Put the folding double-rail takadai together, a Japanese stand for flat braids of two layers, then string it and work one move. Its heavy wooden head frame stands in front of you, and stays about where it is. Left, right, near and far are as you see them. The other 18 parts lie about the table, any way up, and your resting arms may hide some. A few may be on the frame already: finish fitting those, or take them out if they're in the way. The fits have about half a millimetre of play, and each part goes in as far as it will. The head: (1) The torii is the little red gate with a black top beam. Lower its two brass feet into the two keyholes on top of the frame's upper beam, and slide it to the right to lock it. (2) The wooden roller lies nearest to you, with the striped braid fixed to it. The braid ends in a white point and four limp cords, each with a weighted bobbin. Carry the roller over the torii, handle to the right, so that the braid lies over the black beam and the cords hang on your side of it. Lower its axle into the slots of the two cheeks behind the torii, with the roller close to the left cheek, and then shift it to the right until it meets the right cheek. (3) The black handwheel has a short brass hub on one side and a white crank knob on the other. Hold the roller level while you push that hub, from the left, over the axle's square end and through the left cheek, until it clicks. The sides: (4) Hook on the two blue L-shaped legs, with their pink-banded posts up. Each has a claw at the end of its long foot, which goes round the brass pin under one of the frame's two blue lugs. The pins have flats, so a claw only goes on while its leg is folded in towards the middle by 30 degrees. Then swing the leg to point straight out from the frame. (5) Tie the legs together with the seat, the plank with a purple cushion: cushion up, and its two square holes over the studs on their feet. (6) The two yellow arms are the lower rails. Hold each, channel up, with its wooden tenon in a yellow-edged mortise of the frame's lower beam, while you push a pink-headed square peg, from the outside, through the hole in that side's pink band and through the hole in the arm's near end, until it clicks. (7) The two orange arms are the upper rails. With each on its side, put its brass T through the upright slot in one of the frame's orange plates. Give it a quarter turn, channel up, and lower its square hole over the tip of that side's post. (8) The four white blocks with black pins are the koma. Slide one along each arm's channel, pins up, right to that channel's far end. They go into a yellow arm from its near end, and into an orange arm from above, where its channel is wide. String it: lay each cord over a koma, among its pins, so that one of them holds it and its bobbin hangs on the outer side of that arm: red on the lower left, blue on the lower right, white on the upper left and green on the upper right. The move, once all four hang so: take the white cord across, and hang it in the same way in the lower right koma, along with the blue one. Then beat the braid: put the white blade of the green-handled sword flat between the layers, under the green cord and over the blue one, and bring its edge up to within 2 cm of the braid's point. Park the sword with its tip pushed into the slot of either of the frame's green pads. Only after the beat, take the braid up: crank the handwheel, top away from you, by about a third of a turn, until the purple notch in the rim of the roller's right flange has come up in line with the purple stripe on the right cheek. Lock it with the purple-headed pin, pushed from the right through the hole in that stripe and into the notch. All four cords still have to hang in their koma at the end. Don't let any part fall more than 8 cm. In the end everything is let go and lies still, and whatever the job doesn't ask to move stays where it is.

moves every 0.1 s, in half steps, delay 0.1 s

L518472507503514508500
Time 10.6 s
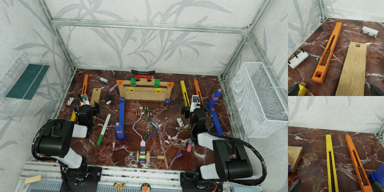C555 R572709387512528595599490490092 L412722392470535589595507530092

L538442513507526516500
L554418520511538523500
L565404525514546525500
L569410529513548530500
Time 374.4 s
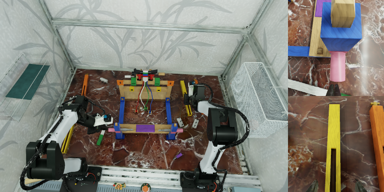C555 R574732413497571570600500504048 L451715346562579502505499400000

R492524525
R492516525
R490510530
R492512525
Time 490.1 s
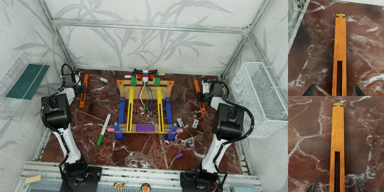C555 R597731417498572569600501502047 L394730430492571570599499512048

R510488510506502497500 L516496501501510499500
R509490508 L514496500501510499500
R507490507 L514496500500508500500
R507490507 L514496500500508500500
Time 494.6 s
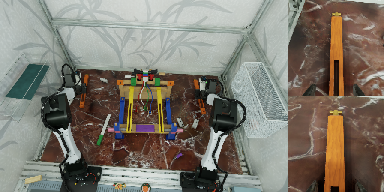C555 R597740429499571570600500501047 L395730430495571570600499508048

R500502500500500500460 L500496500
R501502499499500501471 L500496500
R500502497499500501477 L500496500
R500502497499500501477 L500496500
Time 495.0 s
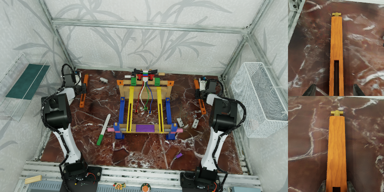C555 R597740429499571570600500501024 L395730430495571570600499508048

R500502497499500501477
R499470499
R497440497
R483404494504504513490
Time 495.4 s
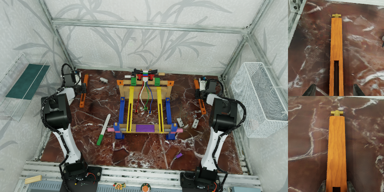C555 R597740429499572570600500501024 L395730430495571570600499508048

R466370492509506523490
R445344488516508535490
R452360495519506530490
R443366489519506538490
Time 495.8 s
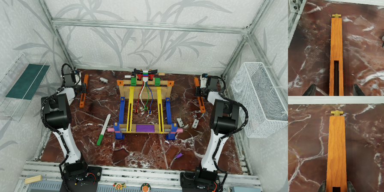C555 R592726428495569572599510497024 L395730430495571570600499508048

R438386475513504547490
R429390461509504554490
R423380455510502558490
R422370451512502559490
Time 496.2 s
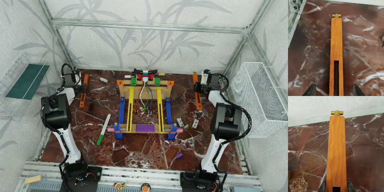C555 R584715424484565574595531493024 L395730430495571570600499508048

R422374445512502559490
R423382438510500561490
R425392434507500561490
R428396431507498561490
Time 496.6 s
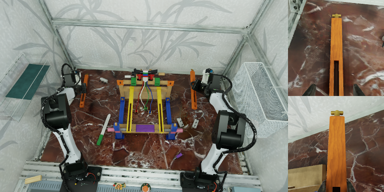C555 R575703416470558576583555490024 L395730430495571570600499508048

R432400430509498559490
R435402427510498558490
R449414446512496545490
R452416446513496544490
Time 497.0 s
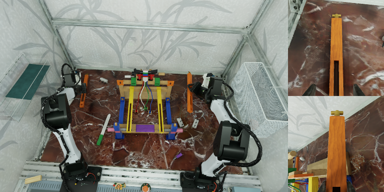C555 R567696406460551576567573486024 L395730430495571570600499508048

R452418441514496545490
R457430444513496538490
R453430437514494540490
R453430434517494542490
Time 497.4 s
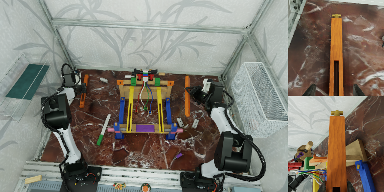C555 R562691397451542577550585484024 L395730430495571570600499508048

R457440438514494537490
R454444435514494540490
R452446435516492541490
R459456442516492535490
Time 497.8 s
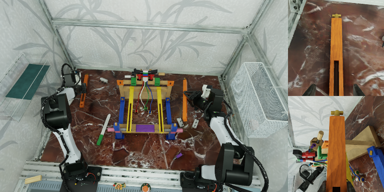C555 R556691387445533577532593483024 L395730430495571570600499508048

R455464444513490535490
R449466446514490537490
R457468455514490528490
R456470462514490528490
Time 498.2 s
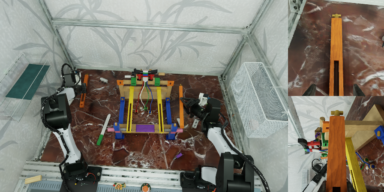C555 R549694378438526574516597480024 L395730430495571570600499508048

R462466473516490527490
R462472473516490524490
R467476487514490520490
R473474502514492517490
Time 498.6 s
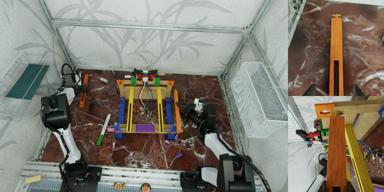C555 R544696375434519572505598479024 L395730430495571570600499508048

R477478509514492514490
R483476503514494508490
R490472504517496506490
R493468507517496503490
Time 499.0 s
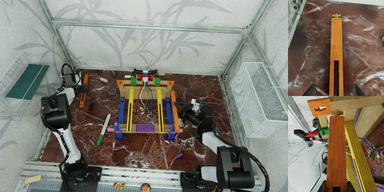C555 R542697377432516571500598479024 L395730430495571570600499508048

R494474511516496501490
R496474510514496500490
R496466510517496500490
R497464511517496500490
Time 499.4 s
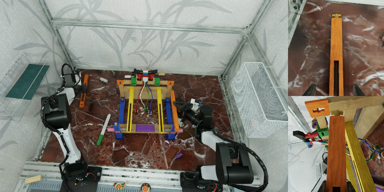C555 R542698378432516571499597478024 L395730430495571570600499508048

R497464511517496500490
R497464511518498499490
R499462507518498499490
R499462504518498499490
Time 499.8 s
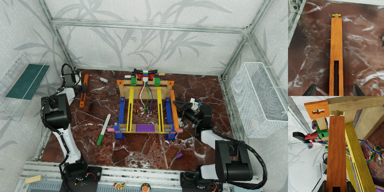C555 R541699379431515571499597478024 L395730430495571570600499508048

R499462504517498497490
R499462504517498497490
R499462504517498497490
R499462504517498497490
R499462504517498497490
R497466503516498499490
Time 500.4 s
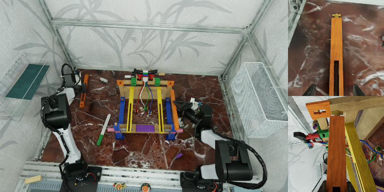C555 R541697380431514571499598479024 L395730430495571570600499508048

R497472500513498499490
R499478499510498499490
R499482499510498499490
R497482497508498500490
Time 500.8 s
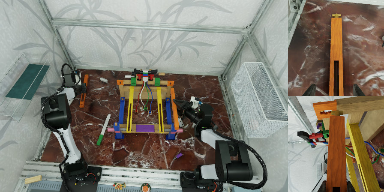C555 R541696380431513571499598481024 L395730430495571570600499508048

R499484496508498500490
R499486496507498499490
R499488496506498500490
R499488496
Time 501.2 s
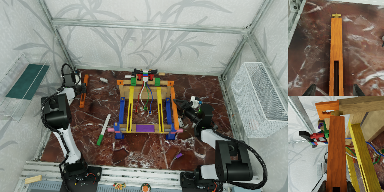C555 R541695380431512572500599483024 L395730430495571570600499508048

R499488496
R499488496
R499488496
R499488496
R499488496
R499492499
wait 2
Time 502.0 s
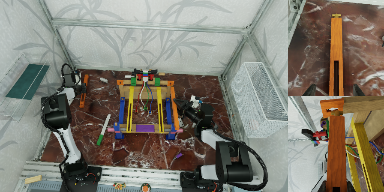C555 R541694380431511571500599485024 L395730430495571570600499508048

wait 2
R496500499
R490500499500498500490
R490500504
R493500510
R497502514
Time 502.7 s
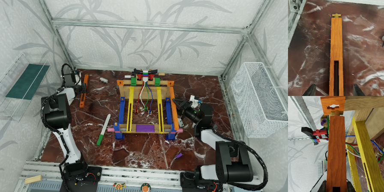C555 R540693380430510570500599486024 L395730430495571570600499508048

R499506518
R500512514
R499512510
R500508506
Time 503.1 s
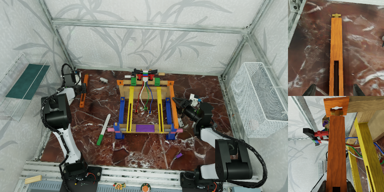C555 R540693381430510571500599486024 L395730430495571570600499508048

R500508506
R500508506
R500508506
R500508506
R500508506
R500510506
R499508504
R500508503
R500504503
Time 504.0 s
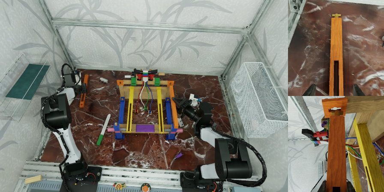C555 R540693381430510570500599486024 L395730430495571570600499508048

R500504503
R500504503
R500504503
R501504501
R503504503
R503504503
R503504503
R503504503
R503504503
R503504503
R501504501
R501504501
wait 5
R501502501
hold
hold
hold
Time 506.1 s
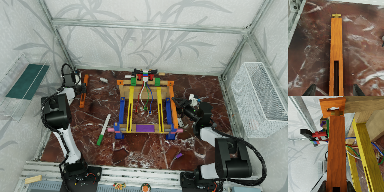C555 R540694382430511570500599485024 L395730430495571570600499508048

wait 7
R501500504
R501500507
R501498510
R501496510
R503492508
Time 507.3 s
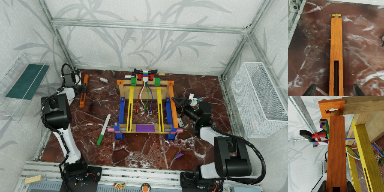C555 R540694382430511570500599485024 L395730430495571570600499508048

R503492506
R501490507
R503488508503502500490
R503486508
R503484508
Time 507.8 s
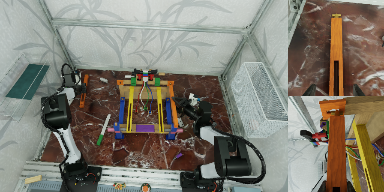C555 R540694383429511570500599485024 L395730430495571570600499508048

R504482510
R504478510
R504476510
R503474511
R506474511
R506476511504506499490
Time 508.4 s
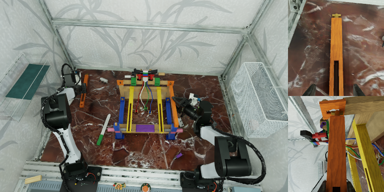C555 R540694383429511570500599484024 L395730430495571570600499508048

R506476511504506499490
R506476511506506500490
R506476511506506500490
R506478511506506500490
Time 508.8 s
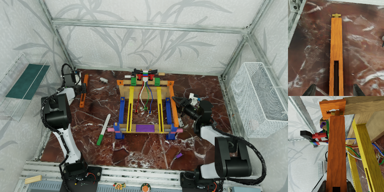C555 R540694383429512569500599483024 L395730430495571570600499508048

R506476511506506500490
R506476511506506500490
R504478510504504499490
R504478507
R504480507
R503482506503502500490
R503482503
R501484501
R501484501
R501484501
R501484501
R501484501
R501484501
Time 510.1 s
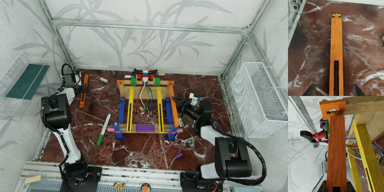C555 R540693383429512570500599483024 L395730430495571570600499508048

R501486501
R500492500
R501496499
hold
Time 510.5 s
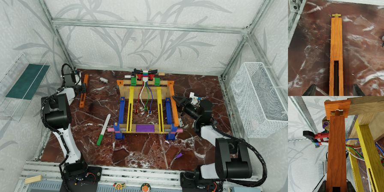C555 R540692383429511570500599484024 L395730430495571570600499508048

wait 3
R501498501
R501500504
R501502507
R500502508
R500504511503500500490
R500504514
R500506517506500500490
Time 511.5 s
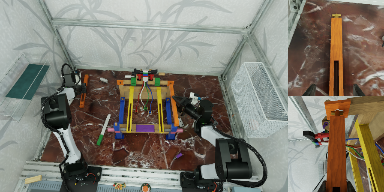C555 R540692383429511570500599484024 L395730430495571570600499508048

R501506518506500500490
R501506516507500499490
R501506516506500500490
R501506513
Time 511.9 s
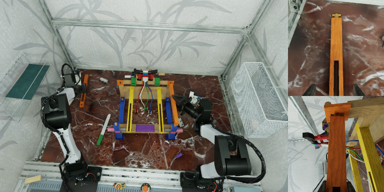C555 R540692385429510570500599485024 L395730430495571570600499508048

R503504511
R501504507
R501504507
R500504506
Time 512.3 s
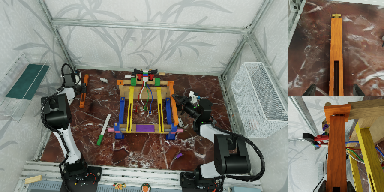C555 R540693385429510570500599485024 L395730430495571570600499508048

R501504507
R501504507
R501504507
R501504507
R501504507
R501504507
R501504507
R501502504
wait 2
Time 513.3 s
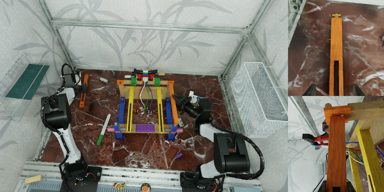C555 R540693386429510570500599486024 L395730430495571570600499508048

R499502501504498487490
R499504501504498476490
R500504503504496465490
R501504501501498459490
R501504501501496456490
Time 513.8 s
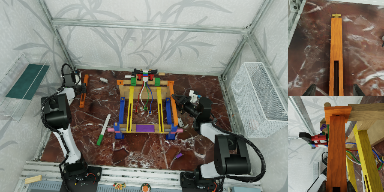C555 R540693386429515569509599487024 L395730430495571570600499508048

R500504503501498453490
R501504501503498452490
R501506501503498452490
R501506501503496452490
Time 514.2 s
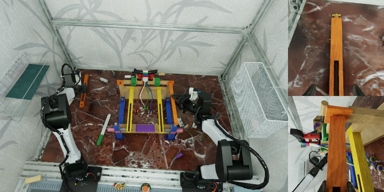C555 R540693386433531567530594487024 L395730430495571570600499508048

R501506501503496452490
R501506501503496452490
R501506501504496450490
R501506501503496452490
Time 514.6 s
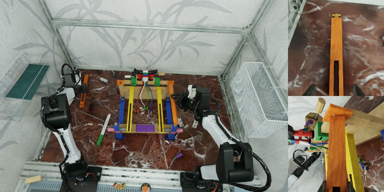C555 R540693386439545566549586487024 L395730430495571570600499508048

R501506501503494452490
R503506500504494453490
R504506501504494453490
R504506501503494455490
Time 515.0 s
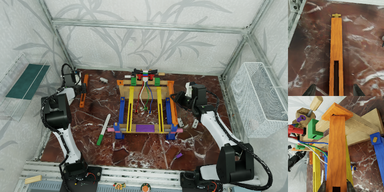C555 R539693386449557565567573489024 L395730430495571570600499508048

R504504501500494455490
R504504501500494455490
R504504501501492456490
R504504501501492456490
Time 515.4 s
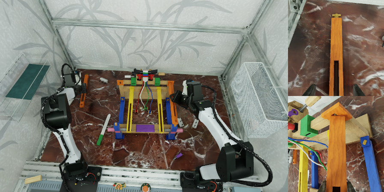C555 R539693386461567563581557490024 L395730430495571570600499508048

R504504501501494456490
R504504501501494456490
R506506503501494456490
R506504503500494455490
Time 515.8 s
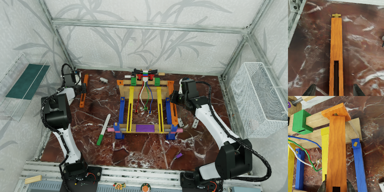C555 R540694386474573563592539493024 L395730430495571570600499508048

R506504503500494455490
R506504503498496456490
R506504503500496458490
R506504503500496458490
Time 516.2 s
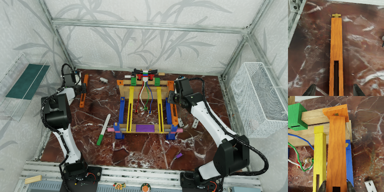C555 R540694386488578562598519495024 L395730430495571570600499508048

R506504503500494458490
R506504503498496467490
R506504503500498480490
R504504501500498489490
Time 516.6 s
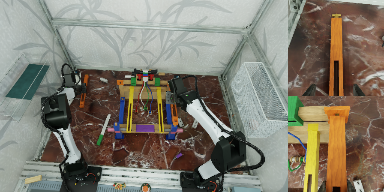C555 R540694386499579561600503498024 L395730430495571570600499508048

R504504501501500493490
R503504503
R501504501
R501504501
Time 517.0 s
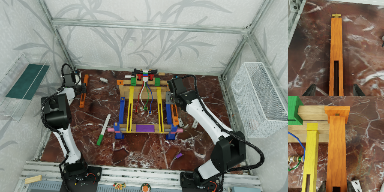C555 R540694386499579561600502498024 L395730430495571570600499508048

R501504501
R501504501
R501504501
R503504503
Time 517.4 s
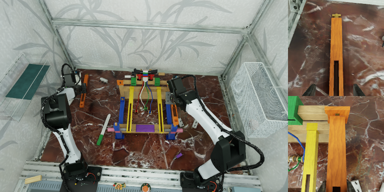C555 R540694386500579562600501498024 L395730430495571570600499508048

R503504503
R503504503
R501504501
R503504503
R503504503
R501504501
R501504501
R501504501
R501504501
R501504501
R503504503
R503502503
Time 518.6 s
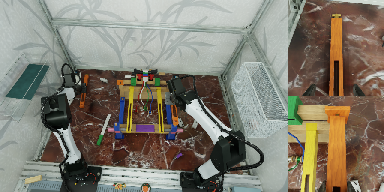C555 R540694386501579562600500498024 L395730430495571570600499508048

R501504501
R501502501
R501504499
R501506496503500500490
R500508494506500500490
R501508493508500500490
R501508493507500501490
R501508493507500501490
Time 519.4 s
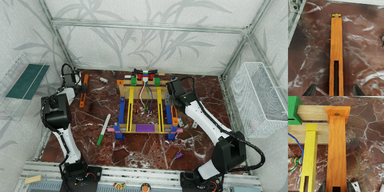C555 R540695386502576565600499498024 L395730430495571570600499508048

R501508493507500501490
R501508493507500501490
R501508493506498503490
R501508493506498503490
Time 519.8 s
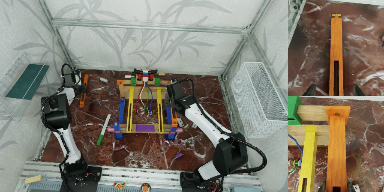C555 R540696386502574568600499498024 L395730430495571570600499508048

R501508493506500503490
R501508493507500501490
R501506493
R501504493
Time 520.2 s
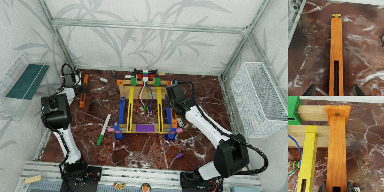C555 R540697386502571571600499498024 L395730430495571570600499508048

R501502493
R501504493
R501504493
R501504493
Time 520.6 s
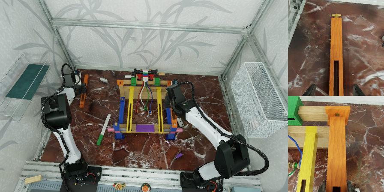C555 R540697386502570572600499498024 L395730430495571570600499508048

R501504493
R501504493
R501504493
R501504493
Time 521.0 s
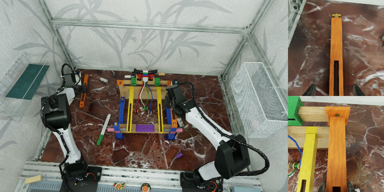C555 R540697386502570572600500498024 L395730430495571570600499508048

R500504494
R500504494
R501504493
R500504494
R500504494
R501504493
R501504493
R500504494
R500504494
R500504494
R500504494
R500504494
R501504493
R500504494
R500504494
R499506493494498500490
R497508492494496500490
R497508492494496500514
R497508492494498500512
R497508492494498500511
R497510492494498500500
